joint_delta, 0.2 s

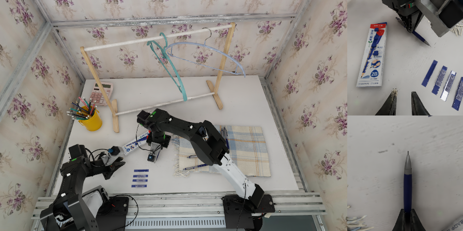R joints 53 140 118 -69 -8 -111, 259 80 21, -13 5 -99, 28 96 1, 8. L joints 26 57 20 -45 51 79, 176 243 76, 43 -66 -62, -84 -55 0, 21. Camera -129 -7 923, 54 1 -84, -1 -100 -2

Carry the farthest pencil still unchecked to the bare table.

R504502497494502493492 L500500500500500500501
